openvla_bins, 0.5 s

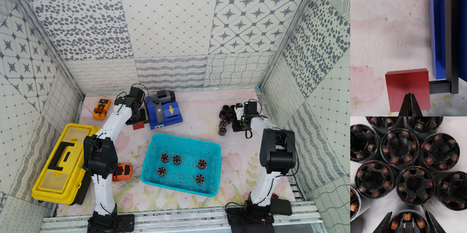R 350 53 1122, -6 14 99, 99 -11 7, 43. L -200 23 1046, -5 29 95, 98 -16 10, 2. Camera 995, -1 -56 -83

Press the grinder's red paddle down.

128 128 128 128 129 128 88 128 128 128 128 128 128 5
